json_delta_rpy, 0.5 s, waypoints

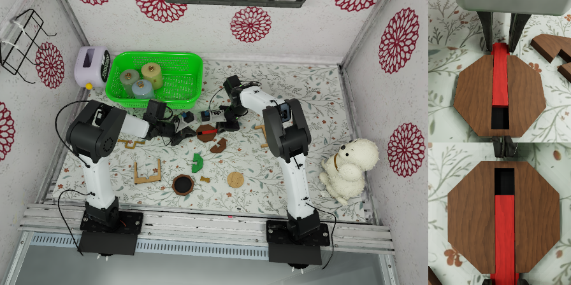R 381 -31 17, -9 45 -89, 97 25 3, 19. L 355 68 15, 21 -81 -55, -97 -26 1, 4. Camera -164 -44 912, 48 3 -88, 6 -100 0

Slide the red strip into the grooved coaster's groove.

{"right": {"position": {"x": -2.0, "y": 0.1, "z": -1.0}, "rotation": {"roll": 0.0, "pitch": 1.0, "yaw": 0.1}, "grip": 0.37}, "left": {"position": {"x": -0.7, "y": 0.0, "z": -0.4}, "rotation": {"roll": -0.1, "pitch": 0.6, "yaw": 0.0}, "grip": 0.03}}
